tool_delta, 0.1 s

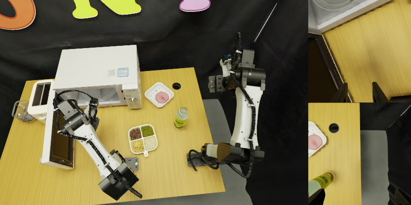R 289 638 427, -2 88 48, 100 -1 5, 94. L -322 754 298, -16 90 41, 94 26 -22, 33. Camera 954, -2 88 47, 100 2 0

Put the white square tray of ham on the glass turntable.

L512534516498501505501
